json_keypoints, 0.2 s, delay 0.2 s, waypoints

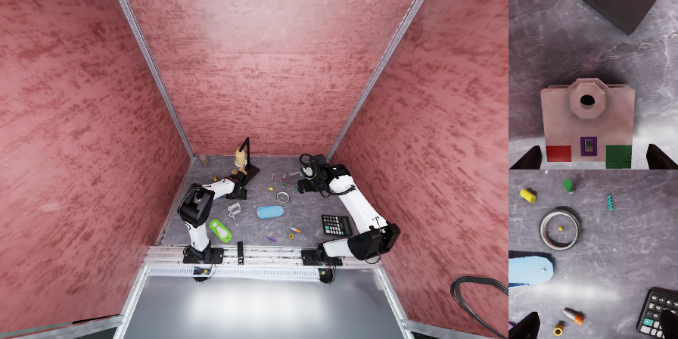R 285 -238 225, 29 4 -96, 13 -99 0, 94. L 341 159 30, 26 -1 -97, -3 -100 0, 82. Camera -130 52 873, 64 0 -77, 1 -100 1
{"right": {"points": [249.4, -242.1, 339.2, 277.0, -181.4, 224.4, 292.3, -294.0, 224.7]}, "left": {"points": [310.4, 159.4, 145.8, 339.5, 107.7, 29.7, 342.6, 209.8, 29.9]}}

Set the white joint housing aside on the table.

{"right": {"points": [249.6, -242.1, 338.5, 276.9, -181.5, 223.6, 292.2, -294.1, 224.0]}, "left": {"points": [315.5, 163.7, 134.2, 343.9, 111.5, 18.2, 348.1, 213.6, 18.2]}}
